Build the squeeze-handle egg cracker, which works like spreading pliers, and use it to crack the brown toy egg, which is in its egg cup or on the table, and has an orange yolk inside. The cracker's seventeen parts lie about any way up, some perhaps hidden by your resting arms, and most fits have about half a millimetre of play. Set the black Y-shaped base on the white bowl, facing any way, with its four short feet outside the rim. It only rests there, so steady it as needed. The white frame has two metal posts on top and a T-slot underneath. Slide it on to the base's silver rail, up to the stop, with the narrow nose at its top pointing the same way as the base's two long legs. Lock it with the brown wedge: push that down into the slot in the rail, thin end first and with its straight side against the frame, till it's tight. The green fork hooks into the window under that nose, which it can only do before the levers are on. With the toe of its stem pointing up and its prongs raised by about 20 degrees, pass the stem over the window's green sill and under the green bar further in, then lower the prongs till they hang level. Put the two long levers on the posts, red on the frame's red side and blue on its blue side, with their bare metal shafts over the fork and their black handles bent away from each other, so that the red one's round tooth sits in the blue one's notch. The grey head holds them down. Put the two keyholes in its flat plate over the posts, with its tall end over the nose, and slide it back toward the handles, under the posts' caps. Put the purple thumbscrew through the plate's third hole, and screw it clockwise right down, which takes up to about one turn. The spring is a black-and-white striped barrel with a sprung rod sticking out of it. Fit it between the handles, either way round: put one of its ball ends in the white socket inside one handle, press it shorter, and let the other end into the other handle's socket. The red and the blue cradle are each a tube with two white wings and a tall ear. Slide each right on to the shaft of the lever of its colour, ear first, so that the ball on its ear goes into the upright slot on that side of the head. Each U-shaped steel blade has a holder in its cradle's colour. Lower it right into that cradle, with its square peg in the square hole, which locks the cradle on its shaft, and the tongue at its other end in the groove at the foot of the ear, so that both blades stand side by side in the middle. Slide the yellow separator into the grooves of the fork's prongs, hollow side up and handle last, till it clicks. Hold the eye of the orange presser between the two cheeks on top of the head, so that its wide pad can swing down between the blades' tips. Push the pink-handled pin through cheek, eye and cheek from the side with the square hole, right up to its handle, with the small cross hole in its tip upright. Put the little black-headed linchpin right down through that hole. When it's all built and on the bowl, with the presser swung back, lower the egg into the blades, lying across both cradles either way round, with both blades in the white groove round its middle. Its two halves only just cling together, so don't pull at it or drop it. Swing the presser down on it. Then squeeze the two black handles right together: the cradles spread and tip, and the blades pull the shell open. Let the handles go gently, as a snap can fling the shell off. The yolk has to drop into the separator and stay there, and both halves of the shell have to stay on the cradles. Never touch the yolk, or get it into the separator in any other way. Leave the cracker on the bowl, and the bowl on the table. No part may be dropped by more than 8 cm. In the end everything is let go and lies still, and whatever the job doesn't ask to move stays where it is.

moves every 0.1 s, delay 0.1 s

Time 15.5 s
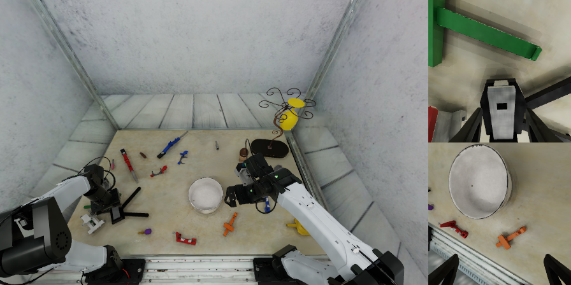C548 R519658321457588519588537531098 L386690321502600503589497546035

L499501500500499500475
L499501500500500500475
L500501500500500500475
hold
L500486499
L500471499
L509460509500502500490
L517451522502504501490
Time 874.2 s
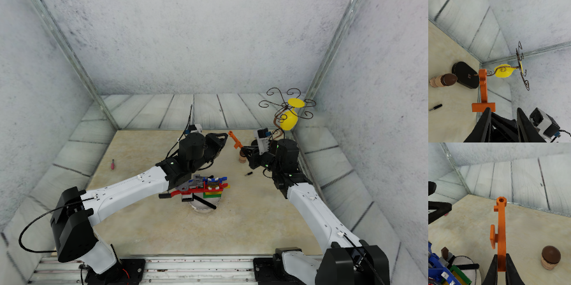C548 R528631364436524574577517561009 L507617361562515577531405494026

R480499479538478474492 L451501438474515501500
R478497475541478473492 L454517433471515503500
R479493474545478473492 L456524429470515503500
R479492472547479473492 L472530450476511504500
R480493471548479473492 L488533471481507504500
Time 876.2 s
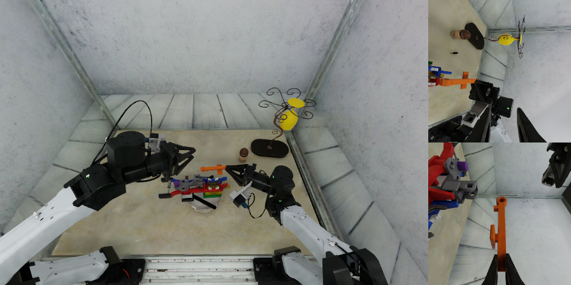C548 R509634337408501540497400494009 L482605332576531557527405515026

R499510497 L504521504495499503500
R500510497 L504521504495499503500
R500510497 L504521503495499503500
R500510497 L504521504495499503500
R500510497 L503518503495500502500
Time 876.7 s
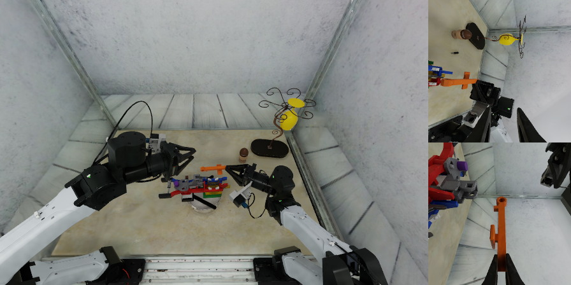C548 R509634337408500540497400494009 L482606332576532556527405516026

R500510497 L502514502496500501500
R500510497 L502513501496500501500
R500507497 L502513502496500501500
R499504498 L502511502497500501500
R499502499 L502511502497499501500
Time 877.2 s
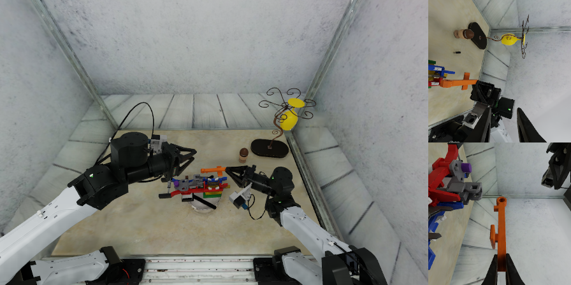C548 R509635337408502540496400495009 L482607332576533556528406517026

R499502499 L502512502497499501500
R499502499 L502511502497499501500
R499502499 L502511502497500501500
R499502499 L502511502497500501500
R500502499 L502511502497500501500
R500502499 L502511502497499501500
L502511502497499501500
L502511502497499501500
L502511502497500501500
R498504500 L502511502497500501500
R497507500499500501492 L502510502
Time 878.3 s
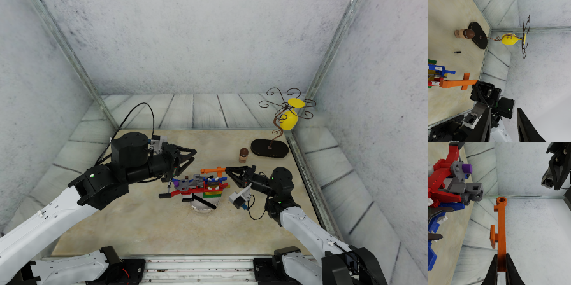C548 R509636336408502539496400496009 L482608332576533556528406518026

R496509500498500502492 L502508502
R497507501 L502508502
R498503502500501504492 L501508502
R498502503501501504492 L501508502
R498502503501502504492 L501508502
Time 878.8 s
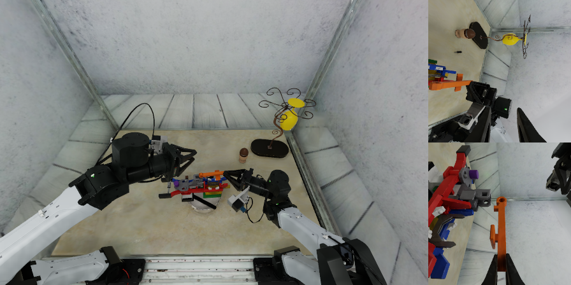C548 R507640335407502537497400498009 L482608332576533556528406518026

R499498503501502504492 L501508501
R500494503501502503492 L501508501
R502494504501502503492 L501506501
R502496504 L501504501
R501497504 L501504502
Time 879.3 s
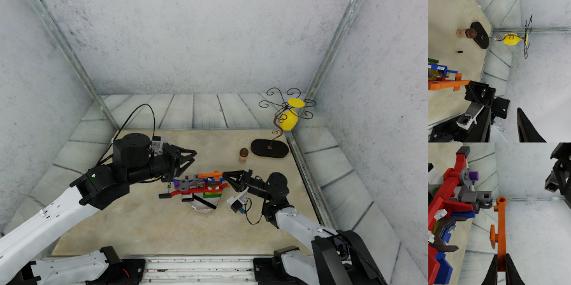C548 R507641335407500537499400497009 L482609332576534556529406519026

R502498503 L501504502
R502498503 L502504501
R502498503 L501504501
R502498504 L501503501
R502498504 L501503501
R502498504 L501503501
R502498504 L501503501
R502498504 L501504501
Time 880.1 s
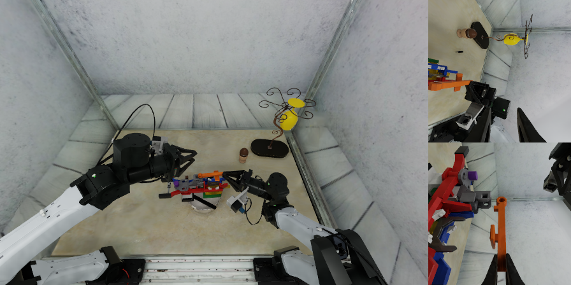C548 R507641335407499537500400497009 L482609332576534556529406519026

R502498503 L501503501
R501498503 L501503501
R501499502 L501502501
R501499502
hold
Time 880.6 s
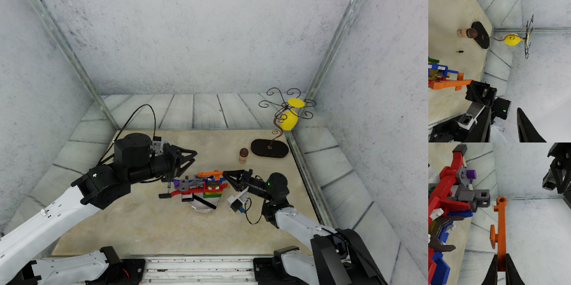C548 R507641336407498538501400498009 L483610332576535556529406520026

hold
hold
R499502502
R498504502500501500492
R497505502
R498503500
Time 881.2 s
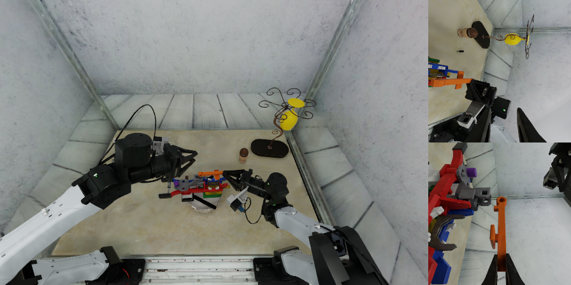C548 R507641337408499539501400498009 L483610332576535555529406520026

R498502499
hold
R499501498
R498501498
R498501498
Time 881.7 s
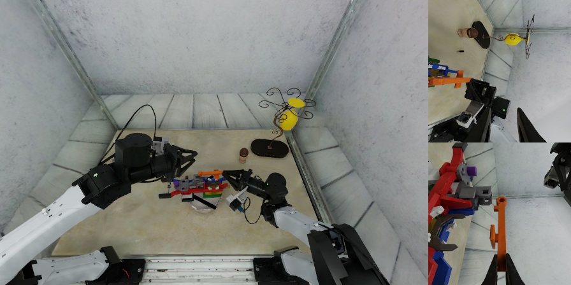C548 R507642337408498539501400498009 L483610332576535555529406520026

R498501498
R499501498
R499501498
R499501498
R499501498
R499501498
R499501498
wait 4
R498501499
R497503499
R497503500
R499503501
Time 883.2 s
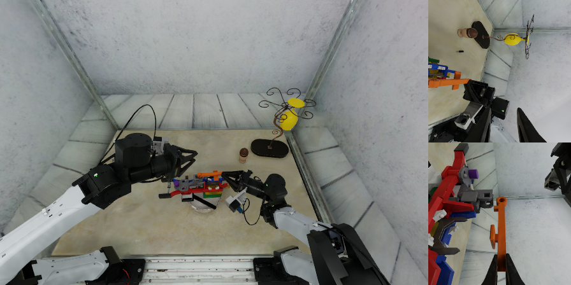C548 R506642336408498538501400498009 L483610332576535555529406520026

hold
hold
hold
R500501501
R499502501501501499492
R499502501
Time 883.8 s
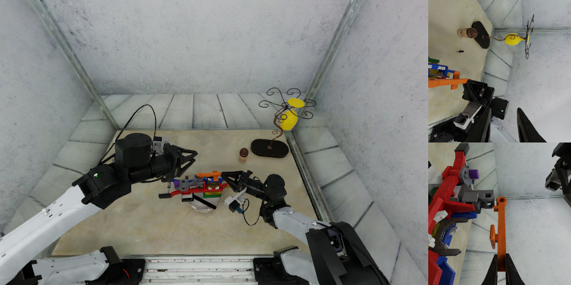C548 R506643336408498539501400498009 L483610332576535555529406520026

R499502501
R500502501
R500502501
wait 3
R499502500
R498505500
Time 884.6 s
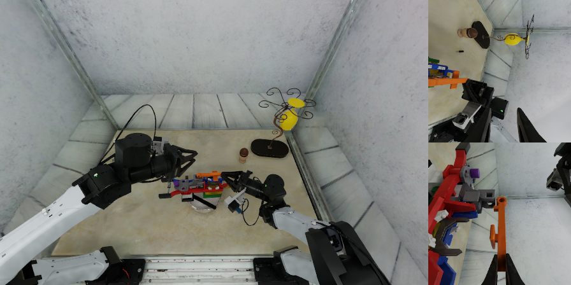C548 R505643336408499539500400497009 L483610332576535555529406520026

R497507500
R497508500
R498505500
R499504500
R499504500
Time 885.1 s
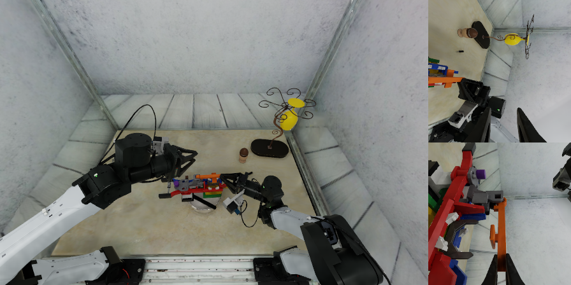C548 R504647336408500539500400499009 L483610332576535555529406520026

R499505500
R499503500
hold
R500498500
hold
